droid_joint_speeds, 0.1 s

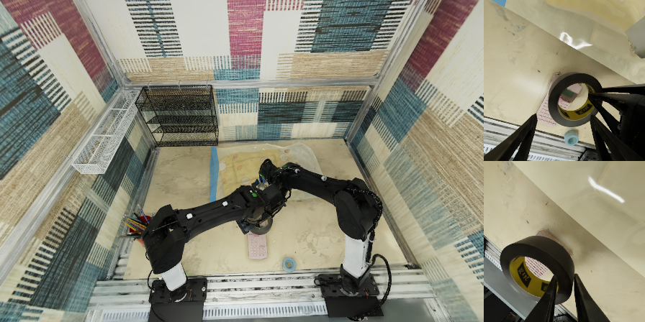R joints 38 111 83 -60 -18 -2, 259 -36 74, -18 27 -95, 61 -73 -32, 23. L joints -59 97 77 -60 -10 -88, 208 25 120, 23 -5 -97, 49 -86 16, 74. Camera -122 65 874, 64 0 -77, -3 -100 -2

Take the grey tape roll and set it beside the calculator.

[-0.11, -0.47, -0.63, 0.19, 0.05, 0.13, 0.81, -0.33, 0.14, 0.14, -0.10, 0.10, 0.24, 0.20]
